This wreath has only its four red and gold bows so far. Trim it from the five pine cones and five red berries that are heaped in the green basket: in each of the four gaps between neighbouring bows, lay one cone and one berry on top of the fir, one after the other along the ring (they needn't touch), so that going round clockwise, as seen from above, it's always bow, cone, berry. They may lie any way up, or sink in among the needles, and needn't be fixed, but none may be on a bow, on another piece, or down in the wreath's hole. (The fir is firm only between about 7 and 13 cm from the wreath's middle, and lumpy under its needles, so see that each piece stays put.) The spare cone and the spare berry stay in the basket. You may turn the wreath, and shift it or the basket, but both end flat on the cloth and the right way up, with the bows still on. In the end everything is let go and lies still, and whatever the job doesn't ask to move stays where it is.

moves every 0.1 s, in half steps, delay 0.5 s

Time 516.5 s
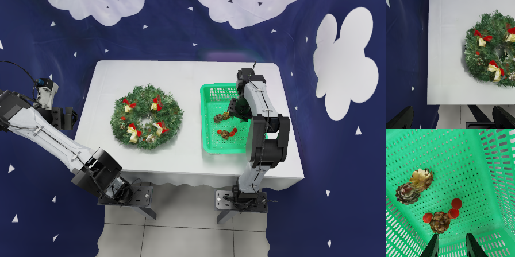C563 R550712369499600503592502460033 L396662346504584555600500494092

hold
hold
hold
hold
hold
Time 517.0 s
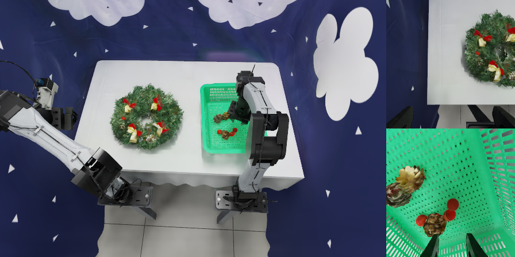C563 R551716367501600498591499459033 L396662346504584555600500494092

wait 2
R500496503
R500496503
R500496503
R500518503
R501540502
R501566494
R502586479493500500500
R501580477493500500500
R501564477493500500500
R500546480493498500500
